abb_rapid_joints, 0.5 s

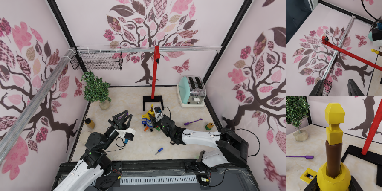R joints 56 83 37 30 26 7, 297 -7 194, 86 46 -24, 47 -88 0, 39. L joints -39 23 27 11 3 69, 189 140 368, 72 -64 26, -4 -42 -91, 35. Camera -127 63 894, 65 -1 -76, -3 -100 -1
T_ROB_R: MoveAbsJ [55.7,83.4,36.9,30.1,25.5,7.3], vmax, fine, tool0;
T_ROB_R: g_MoveTo 39.3;
T_ROB_L: MoveAbsJ [-39.4,23.0,27.4,10.6,2.6,68.9], vmax, fine, tool0;
T_ROB_L: g_MoveTo 35.3;

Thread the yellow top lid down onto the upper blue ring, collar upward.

T_ROB_R: MoveAbsJ [55.9,83.5,37.1,31.0,25.9,7.3], vmax, fine, tool0;
T_ROB_R: g_MoveTo 38.1;
T_ROB_L: g_MoveTo 36.2;
